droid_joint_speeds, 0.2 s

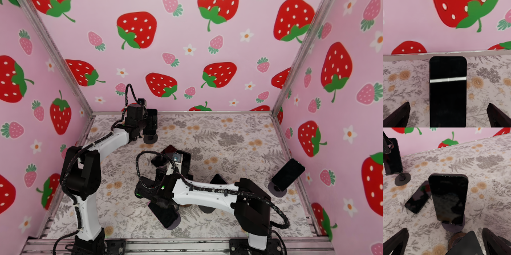R joints 72 105 82 -55 56 80, 251 0 186, 82 -15 -55, -23 -97 -7, 95. L joints -17 117 88 -7 -8 -6, 559 171 164, 81 -9 -58, -10 -100 1, 95. Camera -120 -61 917, 64 0 -77, -1 -100 -1

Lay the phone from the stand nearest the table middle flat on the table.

[-0.04, 0.01, -0.08, 0.20, 0.06, -0.16, 0.00, 0.00, 0.00, 0.00, 0.00, 0.00, 0.00, 0.00]
